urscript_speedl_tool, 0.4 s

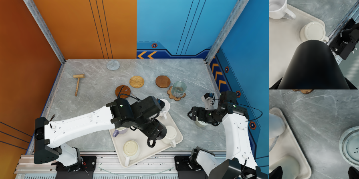R 327 716 299, -24 91 35, 95 29 -10, 92. L 79 627 208, 50 86 5, 63 -32 -71, 78. Camera 847, 0 84 55, 100 0 0

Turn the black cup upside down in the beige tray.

speedl(in_tool([0.013, 0.062, 0.005, -0.34, -0.04, 0.12]), a=5) # right
rq_move(0) # right
speedl(in_tool([0.002, 0.025, 0.008, 0.20, -0.23, -0.03]), a=5) # left
rq_move(152) # left
